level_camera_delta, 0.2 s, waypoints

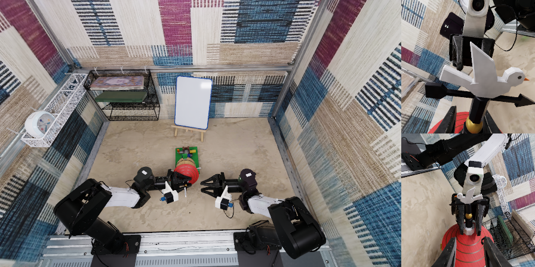R 6 726 288, -100 0 -3, -1 -90 44, 30. L -60 736 316, 100 2 6, 1 85 -53, 28. Camera 902, -1 78 62, 100 1 0

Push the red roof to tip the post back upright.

R500500501499501500499 L490440540474499497499
